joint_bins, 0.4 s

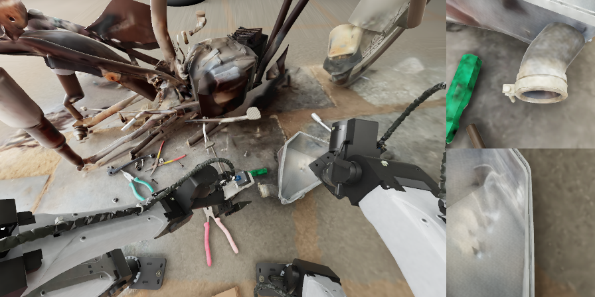R joints -10 68 49 -45 20 44, 260 -335 138, 34 -41 -84, -84 -54 -8, 40. L joints -47 91 30 27 21 13, 223 -94 73, 27 -81 -52, -95 -32 1, 73. Camera 86 -44 560, 52 4 -86, 4 -100 -2

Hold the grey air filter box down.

128 128 128 128 128 128 109 128 129 128 130 128 127 197
